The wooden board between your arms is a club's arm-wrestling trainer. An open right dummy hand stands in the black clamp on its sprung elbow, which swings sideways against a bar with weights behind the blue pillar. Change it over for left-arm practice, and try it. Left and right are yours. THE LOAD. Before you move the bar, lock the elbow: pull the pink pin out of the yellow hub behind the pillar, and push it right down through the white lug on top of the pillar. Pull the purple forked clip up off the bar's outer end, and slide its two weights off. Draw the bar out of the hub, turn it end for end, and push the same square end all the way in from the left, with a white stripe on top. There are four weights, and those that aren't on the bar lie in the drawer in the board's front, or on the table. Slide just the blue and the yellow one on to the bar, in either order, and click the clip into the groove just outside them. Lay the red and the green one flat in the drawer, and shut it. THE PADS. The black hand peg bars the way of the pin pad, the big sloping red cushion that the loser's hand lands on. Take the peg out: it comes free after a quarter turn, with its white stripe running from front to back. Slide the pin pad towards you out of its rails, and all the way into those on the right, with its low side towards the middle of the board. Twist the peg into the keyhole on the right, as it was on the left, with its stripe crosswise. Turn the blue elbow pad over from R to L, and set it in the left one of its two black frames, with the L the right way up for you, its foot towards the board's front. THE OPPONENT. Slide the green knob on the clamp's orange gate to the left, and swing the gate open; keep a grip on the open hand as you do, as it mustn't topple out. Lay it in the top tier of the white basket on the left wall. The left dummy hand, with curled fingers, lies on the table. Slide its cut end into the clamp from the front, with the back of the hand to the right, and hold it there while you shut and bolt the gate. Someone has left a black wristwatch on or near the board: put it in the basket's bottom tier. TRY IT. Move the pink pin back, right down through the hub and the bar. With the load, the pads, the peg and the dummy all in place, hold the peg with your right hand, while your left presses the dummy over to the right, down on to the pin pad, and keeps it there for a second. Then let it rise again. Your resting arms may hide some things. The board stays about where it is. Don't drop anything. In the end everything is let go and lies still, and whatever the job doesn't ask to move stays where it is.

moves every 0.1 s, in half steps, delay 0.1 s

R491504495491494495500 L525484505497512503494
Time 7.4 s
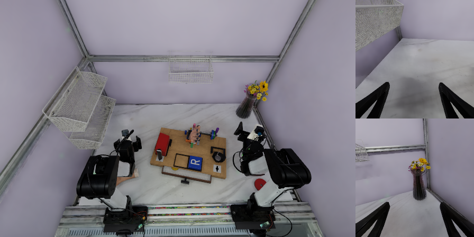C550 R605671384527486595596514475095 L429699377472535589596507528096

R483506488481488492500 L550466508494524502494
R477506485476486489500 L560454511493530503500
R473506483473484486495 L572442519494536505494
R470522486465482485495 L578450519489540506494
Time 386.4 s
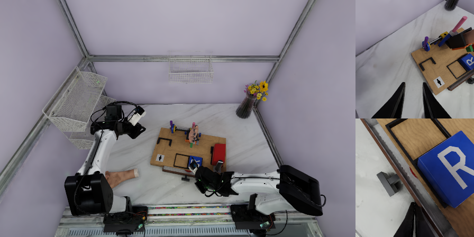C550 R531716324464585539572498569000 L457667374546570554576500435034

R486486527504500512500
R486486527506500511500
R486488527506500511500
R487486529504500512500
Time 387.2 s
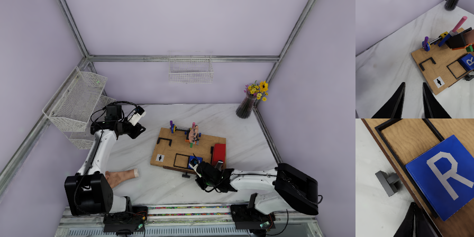C550 R532717328464584539572498570000 L457667374546570554576500435034

R483482511504500512500
R483482511504500512500
R483482511504500512500
R486484511505500509500
R489486509503502507500
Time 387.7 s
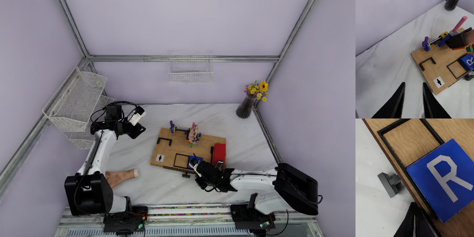C550 R531716329462584539571500570000 L457667374546570554576500435034

R492488506504502505500
R495490504
R498492504
R498494504
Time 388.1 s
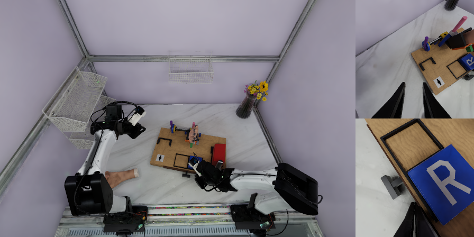C550 R530716329460583540571500570000 L457667374546570554576500435034

R498494504
R498494504
R498494504
R498494504
R500496503
R500496503
R500498503
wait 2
R497470484500498500514
R495442465500494500507
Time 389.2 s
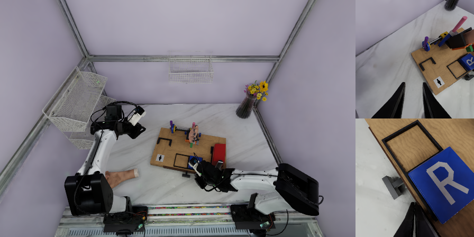C550 R530715329460582540571501570000 L457667374546570554576500435034

R494412445497480497519
R505408427491466489513
R520450427485452479529
R531488436483442470520
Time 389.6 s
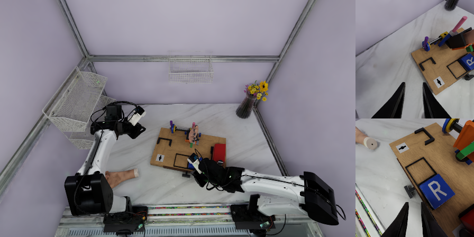C550 R524693327449574544567502574026 L457667374546570554576500435034

R533528468484438471529
R527540496485434479520
R519550518488436489526
R504554520491438495516
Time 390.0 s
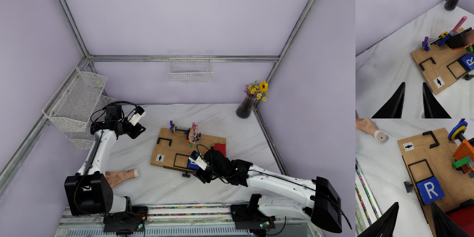C550 R528690330448578535552497585064 L457667374546570554576500435034

R492552512490440500508
R484534493491450505500
R481524490493458508512
R482520491492464509512
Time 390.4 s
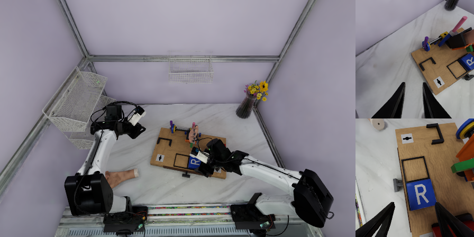C550 R531696338445580525537496593078 L457667374546570554576500435034

R486528496491468508507
R491532495488472504500
R489528486488474504500
R488524482487476506500
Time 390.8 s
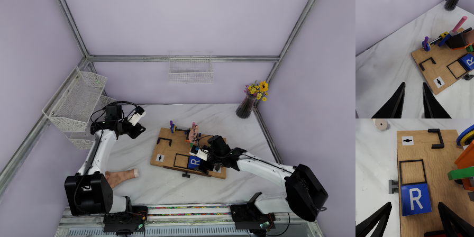C550 R530698342442578523530494595087 L457667374546570554576500435034

R488522482487478506500
R491526482487478506500
R492526481485480504500
R494526477485480504500
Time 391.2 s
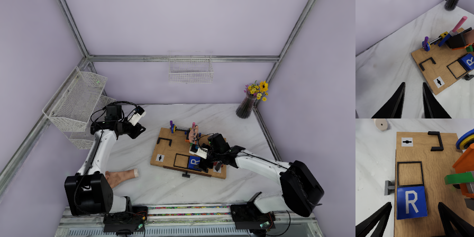C550 R529698345440577522527493596087 L457667374546570554576500435034

R493522472484482505500
R492522468483484504500
R492522465483486504500
R492522465483486504500
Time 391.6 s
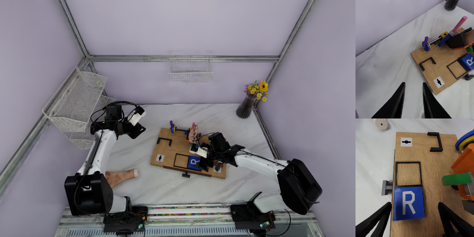C550 R530699347439576522525492597087 L457667374546570554576500435034

R493522462481486502500
R493524462481486502500
R495522465483488501500
R497516471486490501500
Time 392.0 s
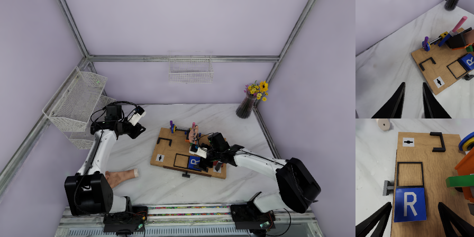C550 R529700345438576518522495597087 L457667374546570554576500435034

R500508477490492500500
R500506484493496501500
R501504492
R502504496
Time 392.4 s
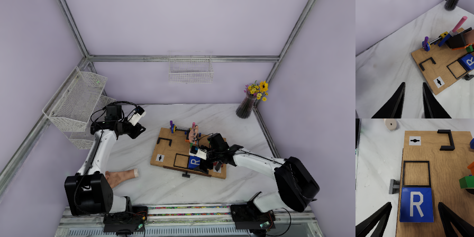C550 R528701343436576512519500598087 L457667374546570554576500435034

R502504499
R503504500
R503504500
R502504499
R502504499
R503504500
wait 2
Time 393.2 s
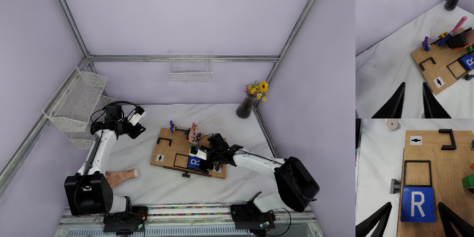C550 R528701342436576511518501598087 L457667374546570554576500435034

hold
R498510504
R498514507
R495518509
R495510509
R493506511504500502494
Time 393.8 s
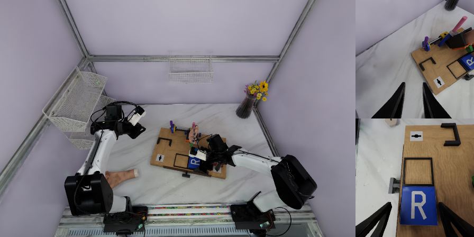C550 R529704342437577510518502598087 L457667374546570554576500435034

R493506511504500502494
R492510512
R493510511
R495504509
